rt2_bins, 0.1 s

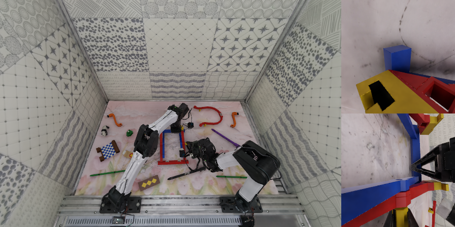R 325 -60 37, 69 51 -51, 58 2 81, 18. L 438 18 26, 16 1 -99, -99 -3 -16, 26. Camera -118 57 881, 64 -1 -77, 0 -100 0

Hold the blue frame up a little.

0 128 130 128 127 126 128 255 128 128 128 128 128 128 255
